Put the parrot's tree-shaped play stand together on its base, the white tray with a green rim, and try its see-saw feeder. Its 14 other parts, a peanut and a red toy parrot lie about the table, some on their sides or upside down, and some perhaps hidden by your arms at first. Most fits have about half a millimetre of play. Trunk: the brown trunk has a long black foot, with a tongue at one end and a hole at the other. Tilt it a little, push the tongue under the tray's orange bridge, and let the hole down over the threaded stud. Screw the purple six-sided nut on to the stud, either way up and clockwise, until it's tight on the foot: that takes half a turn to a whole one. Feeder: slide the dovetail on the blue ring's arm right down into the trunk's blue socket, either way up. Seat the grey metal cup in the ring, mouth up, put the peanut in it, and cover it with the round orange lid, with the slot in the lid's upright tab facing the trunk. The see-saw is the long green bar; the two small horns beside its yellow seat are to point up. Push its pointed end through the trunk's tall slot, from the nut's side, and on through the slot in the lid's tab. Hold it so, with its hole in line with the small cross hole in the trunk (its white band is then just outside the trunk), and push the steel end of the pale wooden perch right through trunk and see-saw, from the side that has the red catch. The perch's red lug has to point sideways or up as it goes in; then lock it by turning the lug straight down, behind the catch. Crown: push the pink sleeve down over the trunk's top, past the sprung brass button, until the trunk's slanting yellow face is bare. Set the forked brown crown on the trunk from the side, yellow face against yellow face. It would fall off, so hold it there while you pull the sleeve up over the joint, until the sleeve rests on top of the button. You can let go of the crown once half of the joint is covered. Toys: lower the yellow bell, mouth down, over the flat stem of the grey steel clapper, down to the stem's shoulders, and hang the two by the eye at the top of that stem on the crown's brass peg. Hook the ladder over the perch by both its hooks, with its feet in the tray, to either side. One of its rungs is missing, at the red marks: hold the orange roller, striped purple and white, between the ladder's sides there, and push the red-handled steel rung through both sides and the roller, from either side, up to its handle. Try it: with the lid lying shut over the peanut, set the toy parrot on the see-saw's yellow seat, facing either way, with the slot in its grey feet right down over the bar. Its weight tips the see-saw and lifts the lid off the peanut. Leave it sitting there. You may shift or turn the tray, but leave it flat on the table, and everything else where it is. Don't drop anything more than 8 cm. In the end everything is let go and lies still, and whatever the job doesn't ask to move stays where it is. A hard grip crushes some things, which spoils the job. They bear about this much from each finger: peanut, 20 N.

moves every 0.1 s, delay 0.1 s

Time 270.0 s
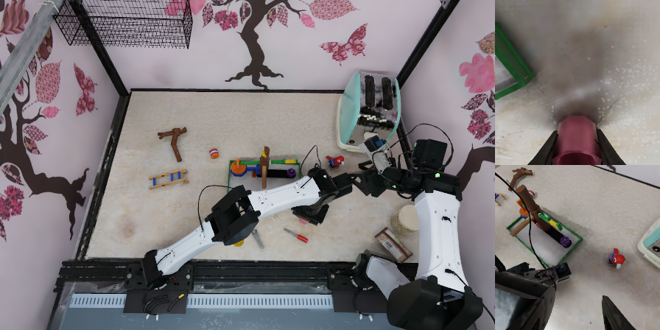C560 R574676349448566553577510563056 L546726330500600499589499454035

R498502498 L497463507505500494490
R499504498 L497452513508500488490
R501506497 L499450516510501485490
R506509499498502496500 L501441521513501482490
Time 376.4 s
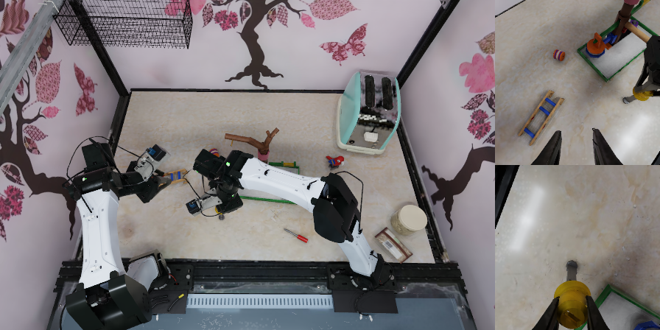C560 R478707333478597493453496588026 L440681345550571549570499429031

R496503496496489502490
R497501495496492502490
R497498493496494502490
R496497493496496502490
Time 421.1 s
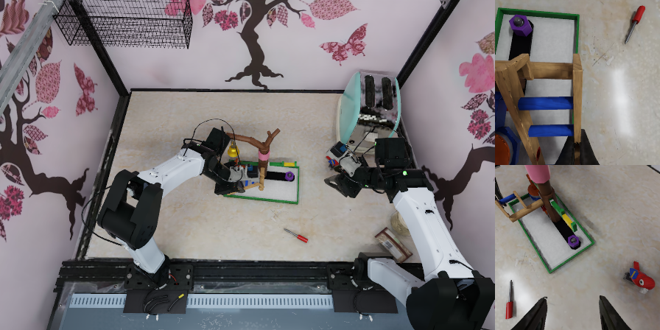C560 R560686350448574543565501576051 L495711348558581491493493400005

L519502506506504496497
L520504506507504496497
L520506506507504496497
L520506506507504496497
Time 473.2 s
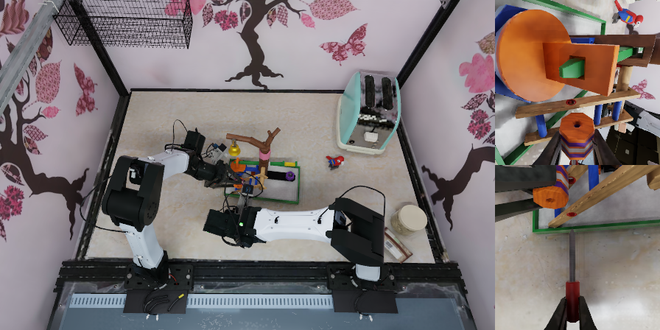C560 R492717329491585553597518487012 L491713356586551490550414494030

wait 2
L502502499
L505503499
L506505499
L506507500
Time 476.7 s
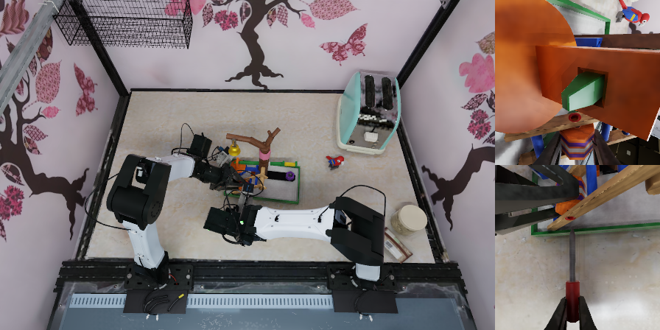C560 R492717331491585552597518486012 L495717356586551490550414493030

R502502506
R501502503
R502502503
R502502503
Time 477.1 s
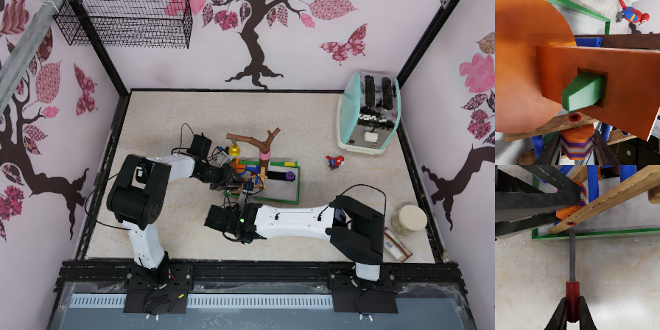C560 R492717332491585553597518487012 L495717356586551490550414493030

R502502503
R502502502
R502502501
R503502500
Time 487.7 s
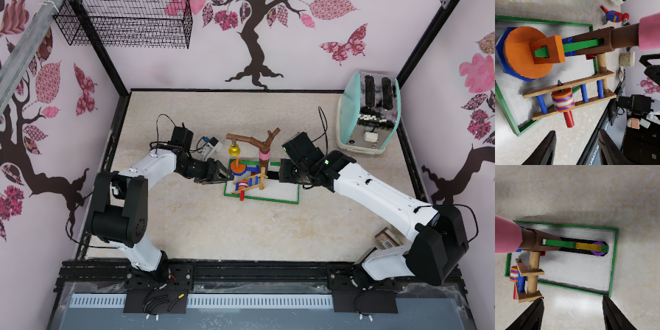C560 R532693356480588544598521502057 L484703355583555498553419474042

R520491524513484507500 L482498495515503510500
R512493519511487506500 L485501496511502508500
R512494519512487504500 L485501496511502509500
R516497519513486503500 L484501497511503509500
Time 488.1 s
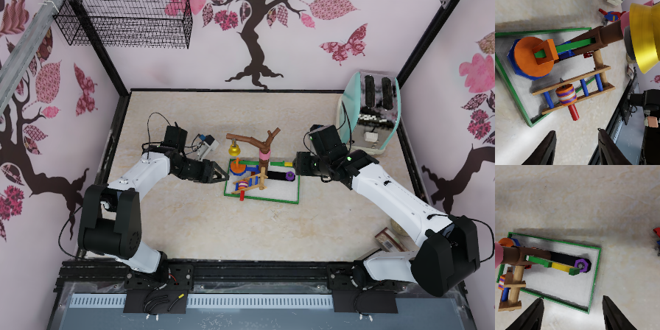C560 R542691363474583549596524511057 L480700355580560505557427462042

R526499521514487502500 L483499496513503510500
R520497518513489501500 L485499497511502509500
R517498518514488500500 L485499496511502509500
R519500518515489498500 L484499496512503510500
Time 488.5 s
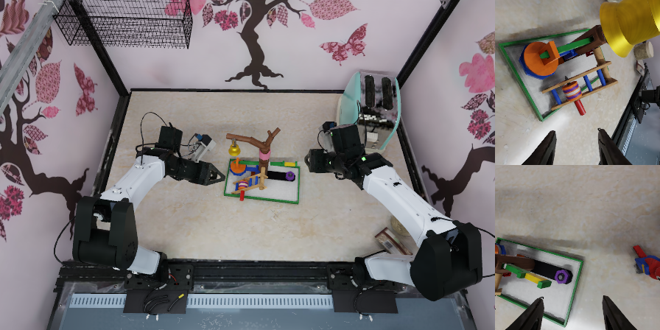C560 R552693369472579555596521518057 L477698354577563510560435452042

R528504519516490497500 L482498496513503510500
R522502517514492497500 L485499497511502509500
R520505513512491496500 L485499497511502510500
R521508511510491496500 L484500497511503511500
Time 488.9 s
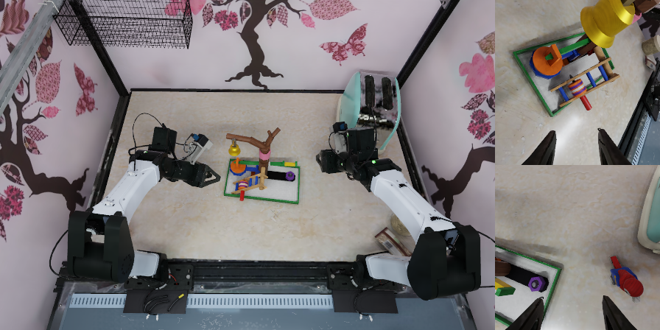C560 R563696373474575561596514523057 L473695353573566517562446444042

R526516508508492494500 L482498497512503511500
R522515507506493495500 L484499497510502510500
R517522505505491496500 L484498496511503511500
R515528504503491498500 L483498496512503512500
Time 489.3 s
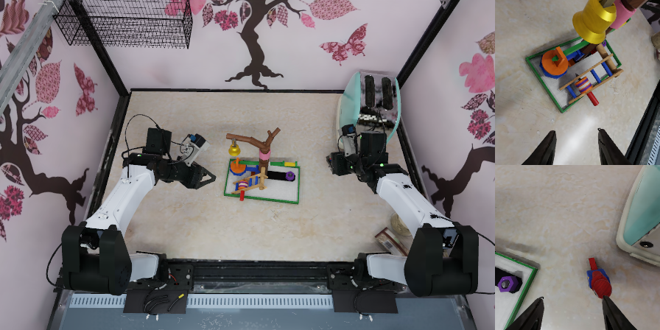C560 R572700374478574564596506526057 L470692353569569523564457436042

R516532502502491498500 L482497496512503512500
R511529506504491499500 L481496496513503513500
R505522510507491499500 L482497496512503512500
R501517511508492500500 L483499496510503512500
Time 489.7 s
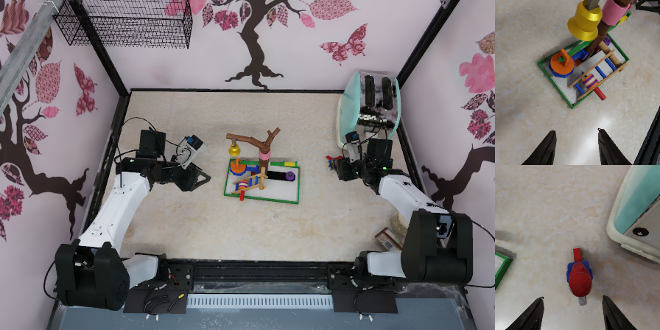C560 R579710374479576562596503529057 L466689352564571530565472429042

R499513511508493501500 L485500497508502511500
R498506509507494501500 L489503498505502508500
R496502507505495502500 L488502499505501508500
R495500504504495502500 L488501499506501508500
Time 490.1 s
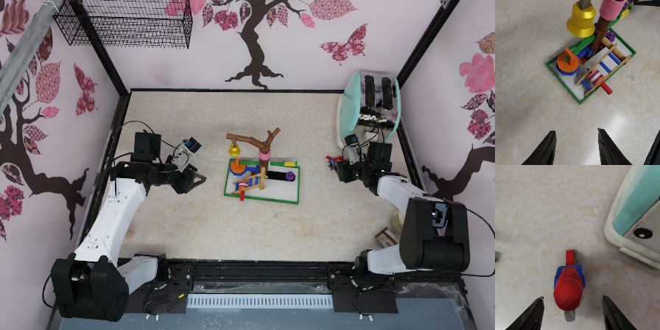C560 R581714377479574564595500532057 L463687351560572535564483425042

R494502501503496503500 L487499499507501509500
R495502501502496503500 L487499499507501509500
R495503500502497503500 L487500499506501509500
R496503499501497502500 L487501499506500509500
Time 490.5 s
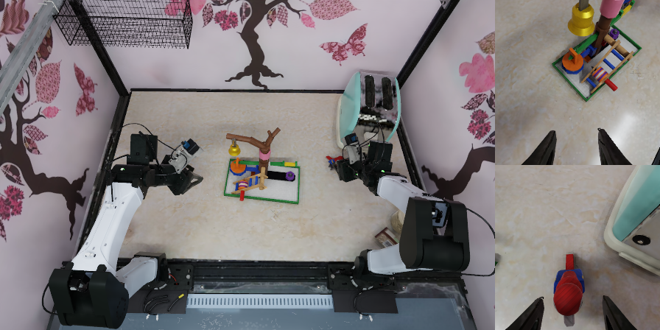C560 R581714378477572566594500533057 L461685350557573539564491423042

R496502499 L490502500504500507500
R498501500 L492503500502500506500
L494505501500499504500
L494505501500499504500
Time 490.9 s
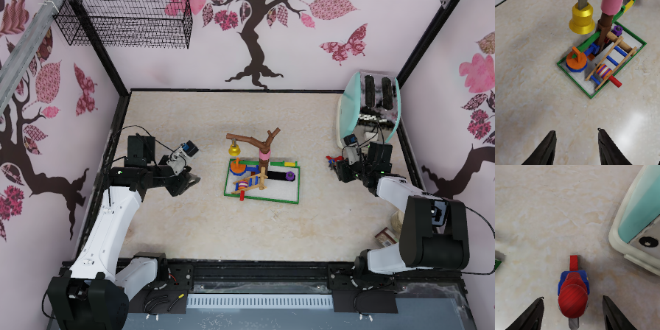C560 R580714378475571566594501535057 L460685350554573541563497423042

L495504502500499503500
L495504502500499503500
L496504502
L497503501
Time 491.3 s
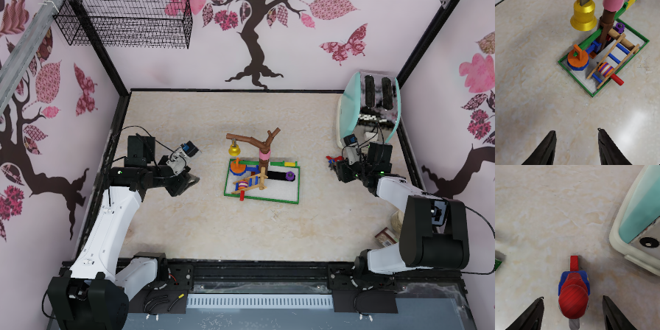C560 R580714378474571566593501536057 L459685350553574542563498423042

L498503501
L499502501
hold
hold
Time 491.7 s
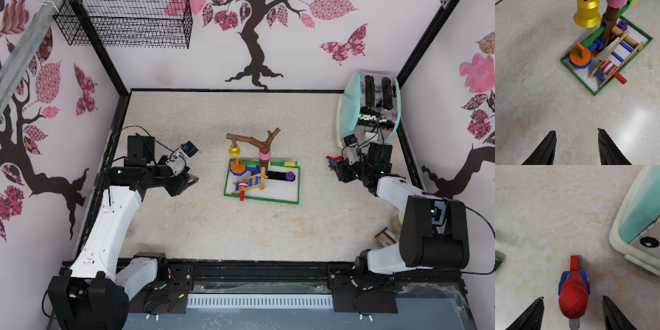C560 R580714378474571566593501536057 L458686350551575542564499423042

hold
hold
R500504502
R499507505500502500500
R497511509
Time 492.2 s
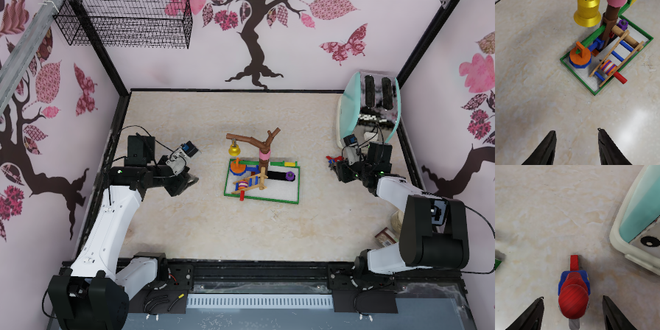C560 R580715378474571565593501536057 L458686350551575542564499423042

R496509512501503500500
R496507513
R495503513
R495500514503501500500
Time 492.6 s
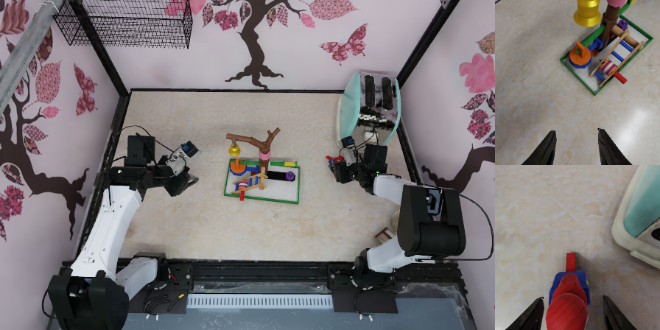C560 R580720379476573564594502534057 L458686350551575542564499423042

R495498514503501500500
R495496513503501500500
R495494515504501501500
R495494516504501501500
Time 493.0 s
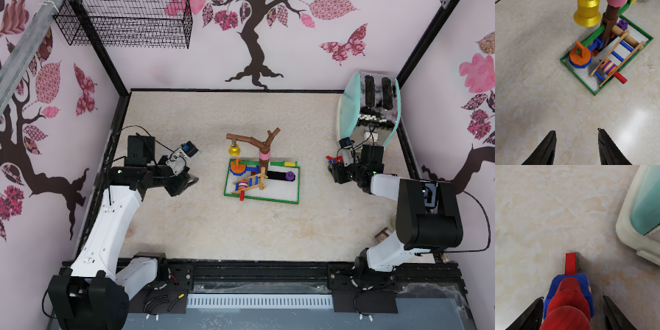C560 R579723380476574563594502533057 L458686350551575542564499423042

R495492516504501501500
R495491514504500500500
R496489513505500500500
R497489512504500500500
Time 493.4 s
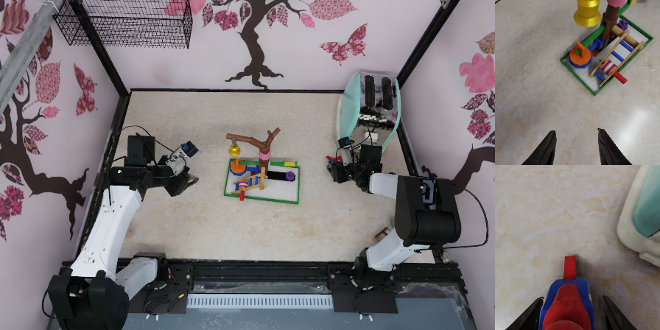C560 R579724381476574563594502533057 L458686350551575542564499423042

R496490511504500500500
R496490510503500500500
R497492508
R499495505
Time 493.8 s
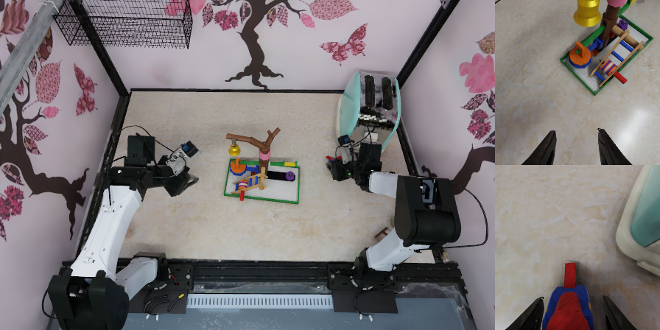C560 R578723383476572565594501533057 L458686350551575542564499423042

R500498502
hold
hold
R500500500501500500460
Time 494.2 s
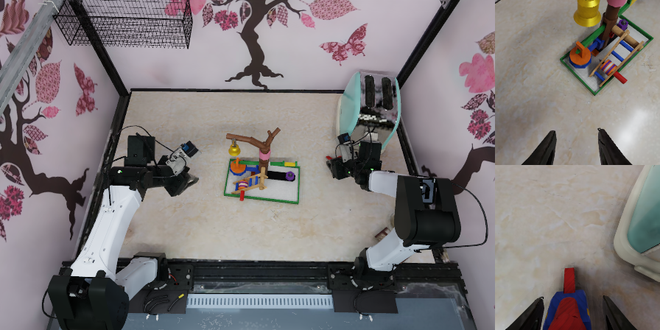C560 R578722384477572566594501533057 L458686350551575542564499423042

R500500500501500500460
R500500500500500500460
R500501499500500500469
R499501499500500500469
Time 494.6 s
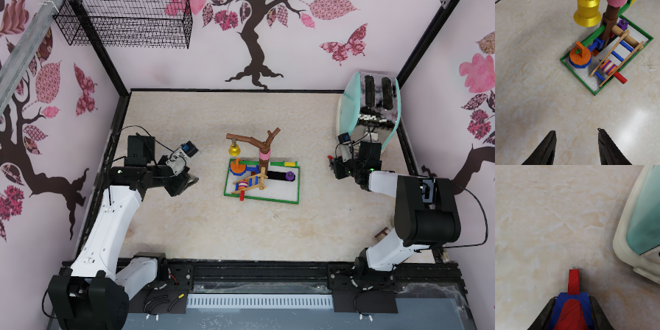C560 R578721384477571566594501533032 L458686350551575542564499423042

R500501499500500500469
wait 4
R500496499
R500492499
R499486499499501500490
R498479498
R495473496496503499490
R492469494494505499490
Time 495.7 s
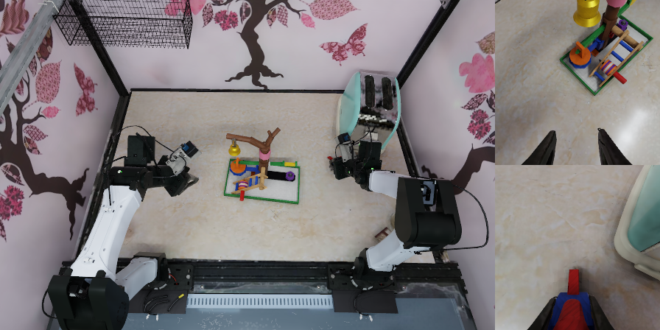C560 R578720383477573565595501532032 L458686350551575542564499423042

R492472487489509496490
R495478477483513492490
R497477468481518488490
R500472463482521484490
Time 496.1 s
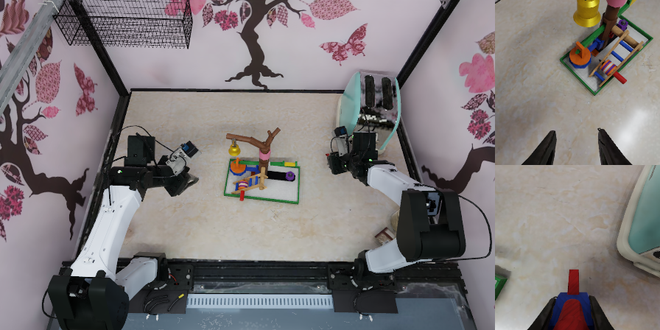C560 R573712381484579559596500526032 L458686350551575542564499423042

R493458468490524482490
R488448475496526481490
R476444485506526486490
R471445492514525491490
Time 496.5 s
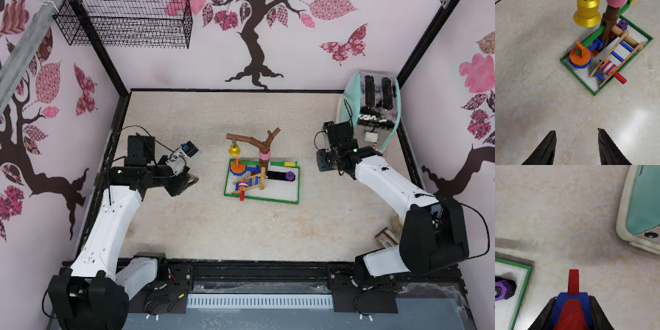C560 R563700375503584554598488512032 L458686350551575542564499423042

R474461488515522494490
R479474486513519496490
R490484487509516496490
R489488488507512499490
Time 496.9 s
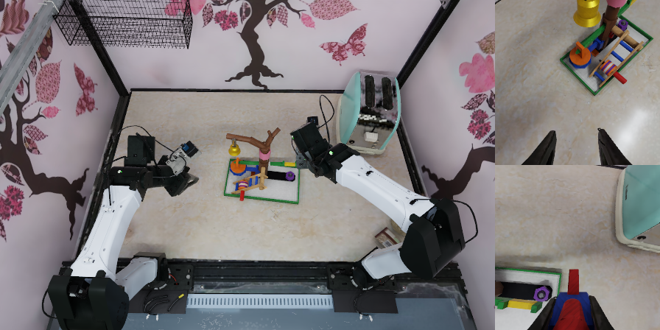C560 R550689372513576563599484499032 L458686350551575542564499423042

R484489487506509501490
R482489488506507500490
R484489489506506499490
R491490493505506498490
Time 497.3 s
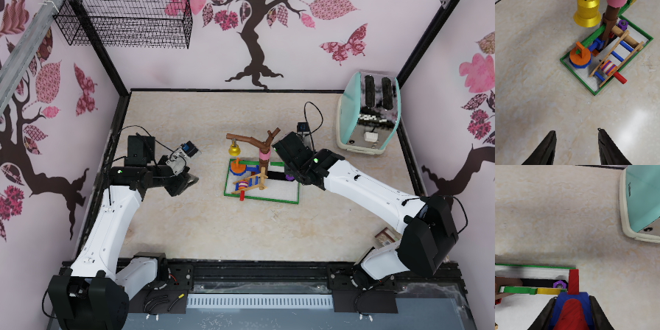C560 R540688367515574566599487493032 L458686350551575542564499423042

R496489494505506497490
R497489495504505497490
R497490495503504497490
R497491496503504496490
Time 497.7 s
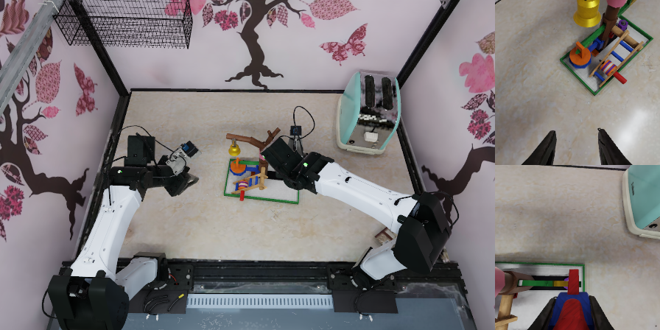C560 R535688365515572568599488491032 L458686350551575542564499423042

R498491496502504496490
R498492496502504496490
R499492496502503496490
R501493496502503496490
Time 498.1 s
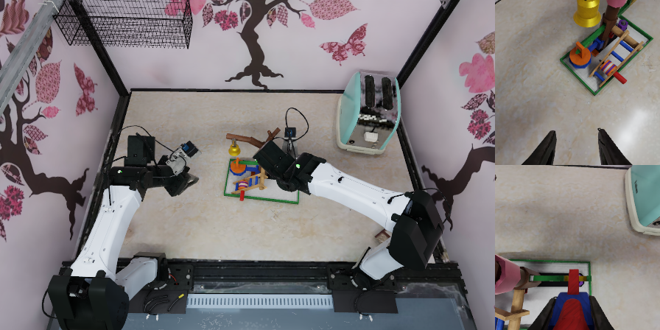C560 R531688363516572568599488490032 L458686350551575542564499423042

R502495497502503496490
R504497498503503496490
R506499499503503496490
R507498500503502495490
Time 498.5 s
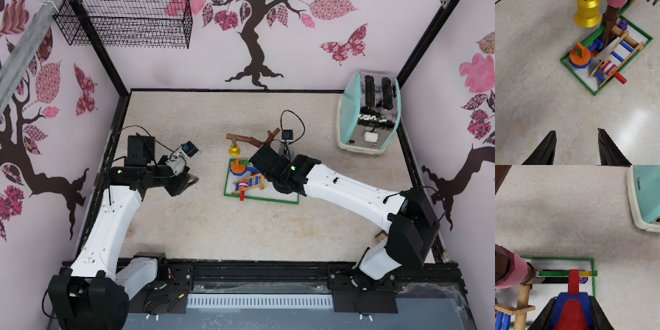C560 R529689362516572567599488489032 L458686350551575542564499423042

R509501501502502495490
R510504501502502495490
R510506500502502495490
R510504500502502495490
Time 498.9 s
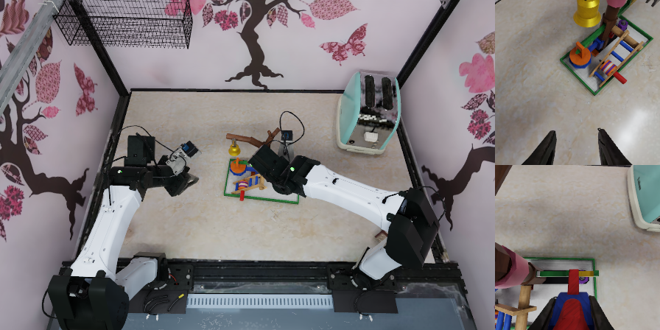C560 R529689362516572568599489489032 L458686350551575542564499423042

R509500501502502495490
R509498501502502495490
R509498501502502495490
R509498501502502495490
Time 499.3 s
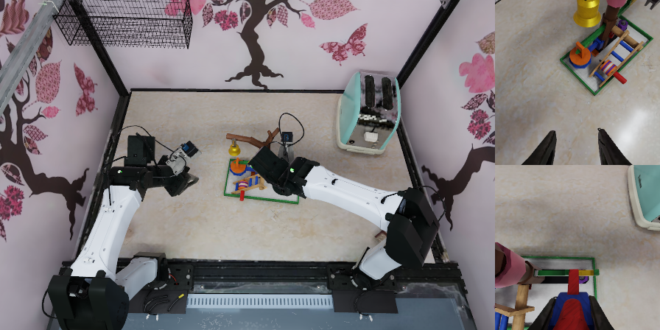C560 R529690362516572568599489489032 L458686350551575542564499423042

R509498501502502495490
R508499501502502496490
R507499500501501496490
R506500499
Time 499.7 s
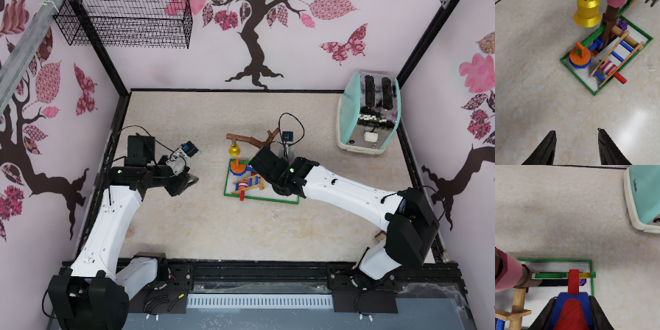C560 R530690362518570569598487487032 L458686350551575542564499423042

R504501498
R502501499
hold
hold
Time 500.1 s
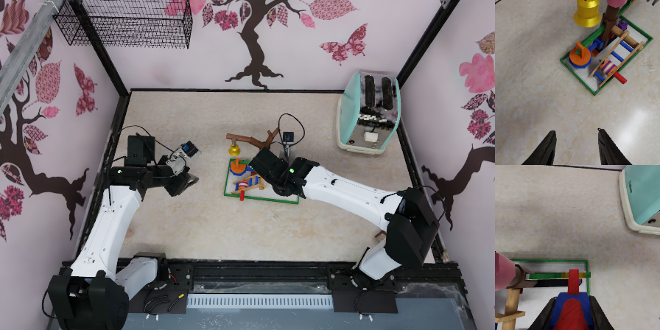C560 R531690362520570569598484487032 L458686350551575542564499423042

hold
R500499505499500501490
R500497510
R500496515498500501490
R498494518497500502490
R496490520497499503490
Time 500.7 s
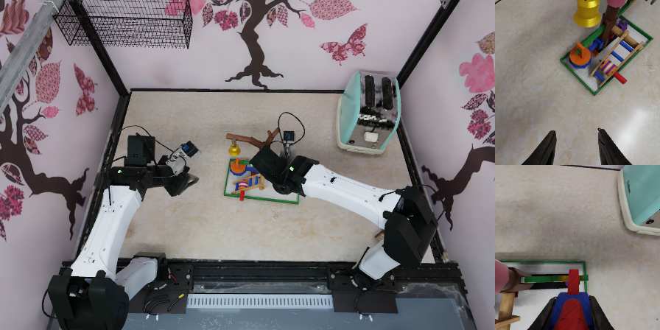C560 R533690364522570568597483486032 L458686350551575542564499423042

R494490517497498504490
R494492513497498503490
R495497510497498503490
R495500509498498503490
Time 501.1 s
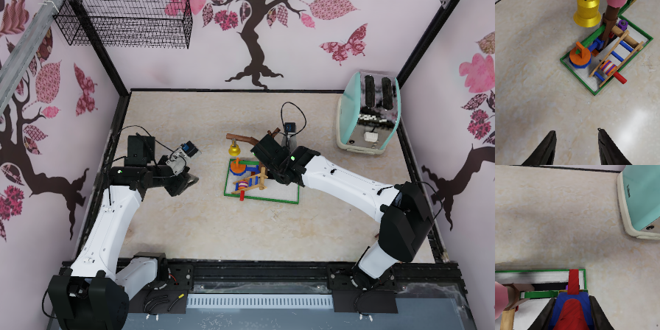C560 R533689369522571567597483485032 L458686350551575542564499423042

R496500508498498503490
R495500510499498503490
R495501511500498504490
R494500511500498504490
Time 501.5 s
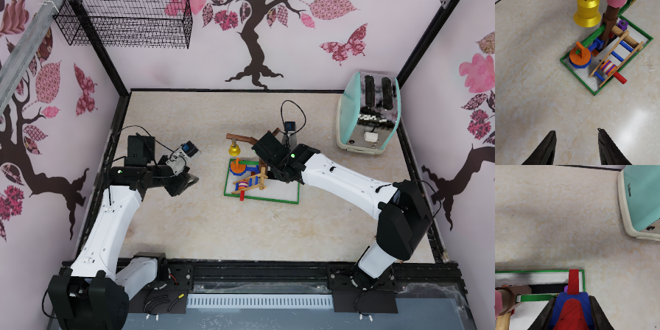C560 R534690370523572565597482486032 L458686350551575542564499423042

R494499509500499504490
R493499507500498504490
R493499505500498504490
R493497505500499504490
